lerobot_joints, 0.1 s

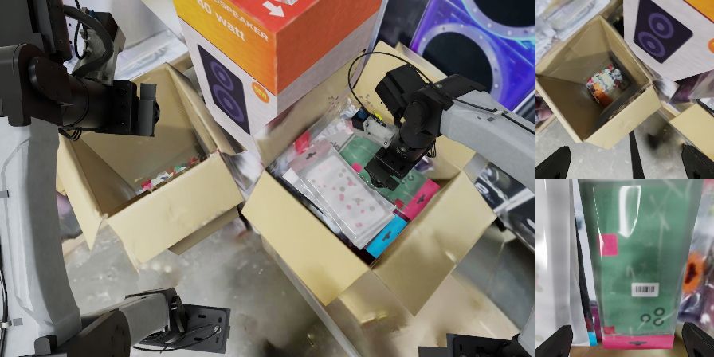R joints 32 119 95 -63 -2 -21, 343 -91 489, 2 4 -100, 80 -60 -1, 92. L joints 14 78 99 -83 7 12, 280 359 737, 48 0 -88, 0 -100 0, 92. Camera -3 101 1200, 39 7 -92, 11 -99 -3
{"right_j1.pos": 31.9, "right_j2.pos": 119.5, "right_j3.pos": 95.1, "right_j4.pos": -63.4, "right_j5.pos": -1.5, "right_j6.pos": -21.0, "right_grip.pos": 99, "left_j1.pos": 13.8, "left_j2.pos": 77.7, "left_j3.pos": 98.6, "left_j4.pos": -83.1, "left_j5.pos": 6.7, "left_j6.pos": 12.2, "left_grip.pos": 100}

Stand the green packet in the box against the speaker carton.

{"right_j1.pos": 30.5, "right_j2.pos": 121.8, "right_j3.pos": 96.2, "right_j4.pos": -61.2, "right_j5.pos": -1.8, "right_j6.pos": -23.5, "right_grip.pos": 100, "left_j1.pos": 13.8, "left_j2.pos": 77.7, "left_j3.pos": 98.6, "left_j4.pos": -83.1, "left_j5.pos": 6.7, "left_j6.pos": 12.2, "left_grip.pos": 100}
